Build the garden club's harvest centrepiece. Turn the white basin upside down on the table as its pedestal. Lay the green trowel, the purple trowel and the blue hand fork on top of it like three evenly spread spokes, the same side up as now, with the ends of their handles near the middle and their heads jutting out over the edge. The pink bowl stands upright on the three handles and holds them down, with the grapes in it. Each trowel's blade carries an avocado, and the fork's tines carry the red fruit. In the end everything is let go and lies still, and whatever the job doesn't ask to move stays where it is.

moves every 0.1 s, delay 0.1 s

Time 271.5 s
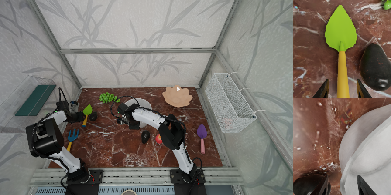C550 R478707356504597524502476597047 L380707377508586551598483513044

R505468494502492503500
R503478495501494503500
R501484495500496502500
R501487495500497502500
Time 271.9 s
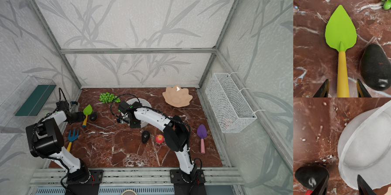C550 R479701356502597526497474597047 L380707377508586551598483513044

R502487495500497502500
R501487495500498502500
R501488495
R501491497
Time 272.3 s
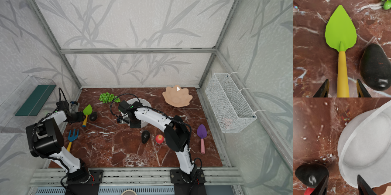C550 R480699355501596526496474596047 L380707377508586551598483513044

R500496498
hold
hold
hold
